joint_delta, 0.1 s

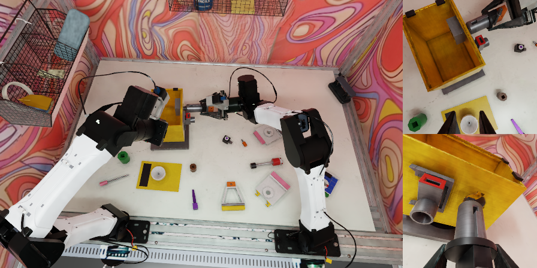R joints 24 132 88 14 -63 -51, 437 54 100, -1 97 -23, 92 10 38, 46. L joints -29 67 71 -58 -5 -8, 268 173 232, 54 -20 -82, -34 -94 1, 25. Camera -87 24 853, 48 3 -88, 6 -100 0

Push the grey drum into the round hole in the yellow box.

R507505510506519513454 L500500500500500500501
